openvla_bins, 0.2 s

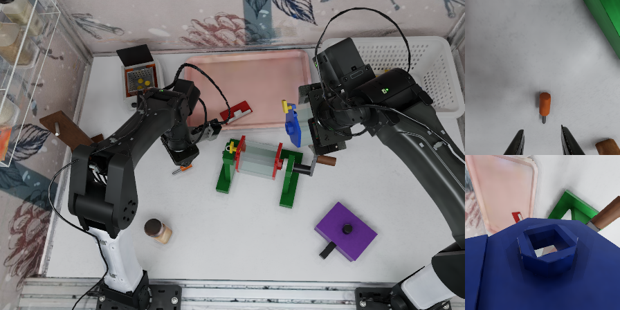R 159 -65 714, -23 7 97, 24 97 -2, 86. L -133 8 934, -1 47 88, 51 76 -40, 36. Camera 905, -8 -40 -91

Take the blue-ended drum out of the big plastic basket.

116 141 124 124 126 118 122 128 128 128 128 128 128 98
